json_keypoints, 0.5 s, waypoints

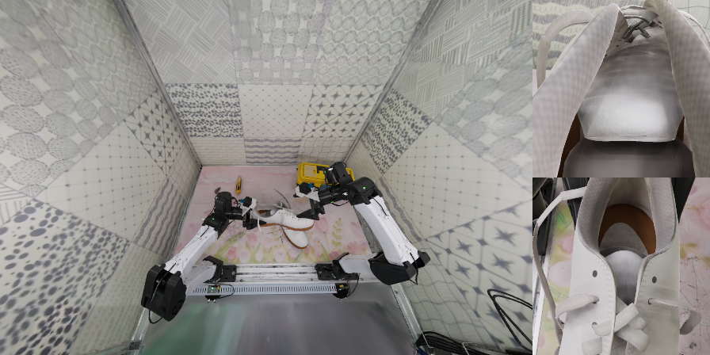R 190 -76 369, 0 80 -60, 100 0 0, 90. L 191 67 278, -3 -100 -10, -100 2 7, 72. Camera -101 65 913, 63 -2 -78, -1 -100 1
{"right": {"points": [189.8, -172.0, 441.0, 135.3, -75.9, 368.9, 245.0, -76.2, 368.9]}, "left": {"points": [194.7, 186.5, 289.0, 145.6, 68.1, 280.8, 236.9, 66.1, 274.3]}}

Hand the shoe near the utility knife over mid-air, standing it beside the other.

{"right": {"points": [191.6, -115.3, 423.4, 138.0, -33.6, 334.4, 248.3, -41.7, 329.4]}, "left": {"points": [197.3, 186.1, 296.5, 169.9, 66.9, 287.4, 221.2, 66.2, 286.5]}}
